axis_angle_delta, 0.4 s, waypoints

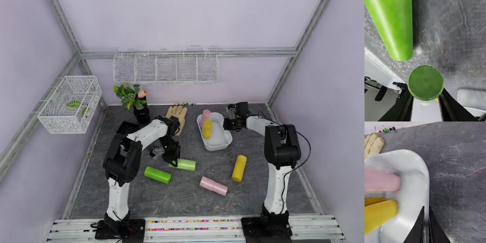R 525 -214 49, 51 31 -80, 17 -95 -26, 4. L 274 74 81, -30 -30 -90, 95 -19 -25, 41. Camera -124 51 872, 64 -1 -77, -1 -100 0

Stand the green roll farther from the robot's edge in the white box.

right position: -2.5 2.4 0.1; rotation: 0.25 -0.35 -0.90 2.1; gripper: 0.0
left position: 3.1 -2.5 5.3; rotation: 0.39 -0.78 -0.49 23.6; gripper: 0.0
